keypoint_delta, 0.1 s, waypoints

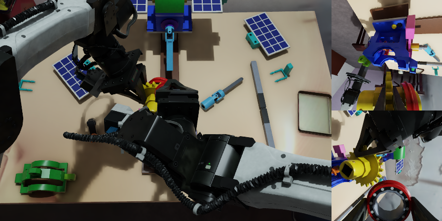R 5 533 264, -9 50 86, 7 -86 51, 61. L -55 629 316, 47 82 -33, 23 25 94, 10. Camera 856, -1 91 41, 100 1 0

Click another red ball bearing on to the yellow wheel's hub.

R477517484505448534496514486 L500500500499497489504502508
